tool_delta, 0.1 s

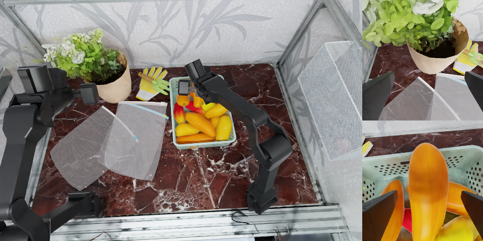R 80 710 498, 2 79 61, 100 2 -5, 79. L -350 549 379, -5 65 76, 100 -1 7, 86. Camera 834, 0 90 43, 100 0 0

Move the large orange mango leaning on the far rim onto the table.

R501501500500500500502 L500500500
